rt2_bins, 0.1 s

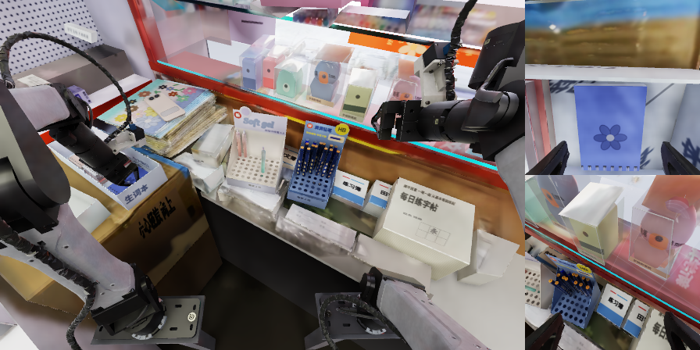R 277 -276 196, 82 0 -58, 0 -100 0, 93. L 309 356 0, 17 -10 -98, -52 -85 0, 85. Camera -82 2 454, 65 -2 -76, -2 -100 1

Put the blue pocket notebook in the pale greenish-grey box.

0 128 128 128 128 128 128 0 128 128 125 128 128 128 22
